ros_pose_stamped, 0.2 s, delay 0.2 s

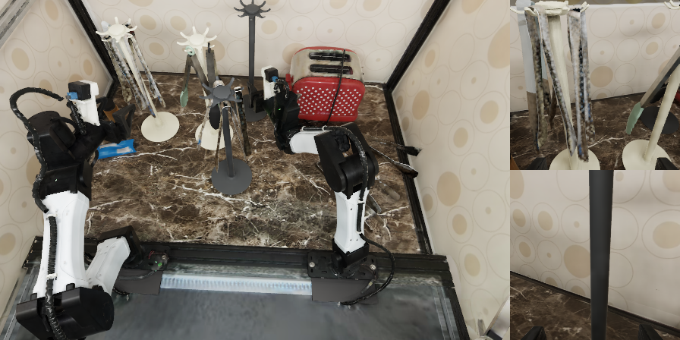R 524 -38 202, 89 45 2, 45 -89 -1, 63. L 301 310 322, 96 -25 -14, -25 -97 1, 73. Camera -158 -40 862, 48 0 -88, 4 -100 2
right_pose: {position: {x: 0.5241, y: -0.0380, z: 0.2022}, orientation: {x: -0.683, y: -0.160, z: -0.693, w: 0.166}}
right_gripper: {position: 0.0627}
left_pose: {position: {x: 0.3012, y: 0.3104, z: 0.3220}, orientation: {x: 0.750, y: -0.093, z: 0.650, w: 0.085}}
left_gripper: {position: 0.0726}

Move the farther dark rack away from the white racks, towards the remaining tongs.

right_pose: {position: {x: 0.5659, y: -0.0244, z: 0.1977}, orientation: {x: -0.690, y: -0.163, z: -0.685, w: 0.164}}
right_gripper: {position: 0.0423}
left_pose: {position: {x: 0.3012, y: 0.3102, z: 0.3221}, orientation: {x: 0.750, y: -0.094, z: 0.650, w: 0.085}}
left_gripper: {position: 0.0722}
